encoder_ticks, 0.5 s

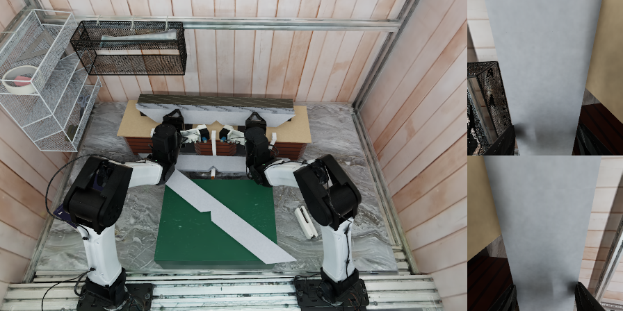R joints 31 118 65 42 33 -84, 520 -107 159, 99 -6 -16, 16 -2 99, 59. L joints -20 114 60 44 -16 87, 535 156 159, 98 -7 -16, -16 1 -99, 59. Camera -123 -11 898, 56 -2 -83, -2 -100 1
2404,3387,2789,2525,2424,1095,59,1823,3348,2729,2554,1864,3035,59

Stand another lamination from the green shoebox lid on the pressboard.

2403,3393,2792,2538,2422,1077,48,1824,3350,2729,2560,1857,3037,49
